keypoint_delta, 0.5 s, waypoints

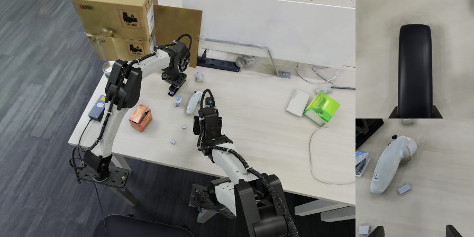R 114 759 440, 4 62 79, 100 0 -5, 59. L -7 823 673, 13 97 21, 83 0 -56, 27. Camera 855, 0 86 50, 100 0 0

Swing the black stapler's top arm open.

R492502500504500499496500501 L500497496493502499499502493
